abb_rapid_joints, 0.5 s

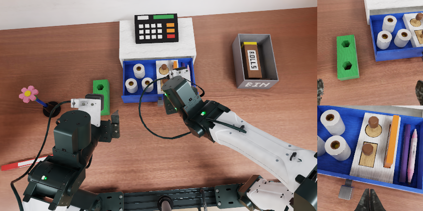R joints 38 87 53 -16 17 24, 335 -39 139, 65 15 -75, 18 -98 -4, 0. L joints -20 44 37 -33 -8 -7, 259 184 211, 76 -12 -64, -15 -99 1, 89. Camera 72 30 786, 32 -2 -95, -7 -100 0
T_ROB_R: MoveAbsJ [38.2,87.4,52.7,-16.0,16.9,24.1], vmax, fine, tool0;
T_ROB_R: g_MoveTo 0.0;
T_ROB_L: MoveAbsJ [-19.9,44.0,37.3,-33.1,-8.3,-7.0], vmax, fine, tool0;
T_ROB_L: g_MoveTo 89.1;

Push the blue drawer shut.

T_ROB_R: MoveAbsJ [38.4,99.4,38.6,13.4,18.0,20.4], vmax, fine, tool0;
T_ROB_L: g_MoveTo 90.4;
